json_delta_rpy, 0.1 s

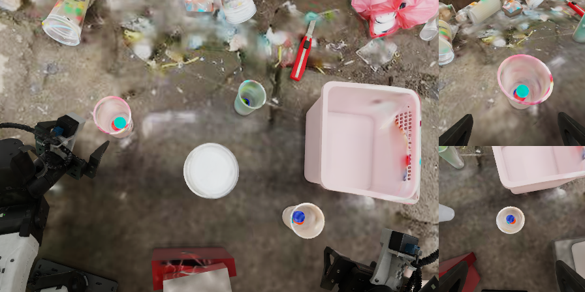R 275 -267 298, 47 2 -88, 1 -100 -2, 94. L 343 310 139, 82 -17 -54, -20 -98 0, 94. Camera 279 99 856, 20 -11 -98, 32 -93 17

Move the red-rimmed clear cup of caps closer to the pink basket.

{"left": {"position": {"x": 0.5, "y": -0.7, "z": -1.4}, "rotation": {"roll": 0.0, "pitch": 0.2, "yaw": 0.2}}}
